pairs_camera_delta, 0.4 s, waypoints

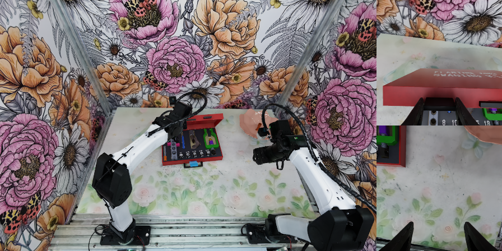R 330 143 796, -7 35 93, 98 -13 12, 68. L -66 -27 859, -10 -19 98, 99 -9 8, 40. Camera 881, 1 -65 -76

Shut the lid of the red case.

R: position x=+0 y=+0 z=+0 grip=-1 | L: position x=+8 y=+90 z=-5 rotation rx=-9.8 ry=+0.8 rz=+0.1 grip=-4
